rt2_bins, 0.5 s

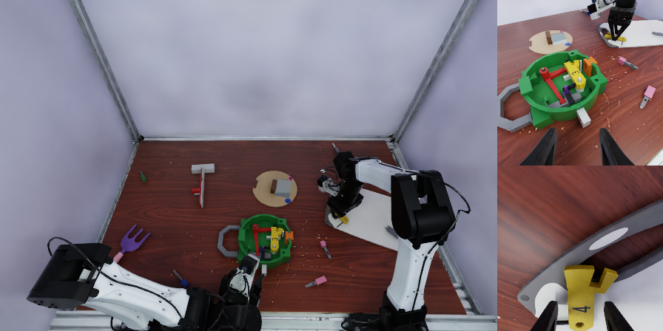R 357 -248 25, 1 0 -100, 58 -81 1, 41. L 113 51 107, 78 -45 -44, -50 -87 0, 43. Camera -155 47 862, 66 2 -75, 1 -100 -2

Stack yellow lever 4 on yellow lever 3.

0 128 129 129 128 128 128 146 128 128 128 128 128 128 140
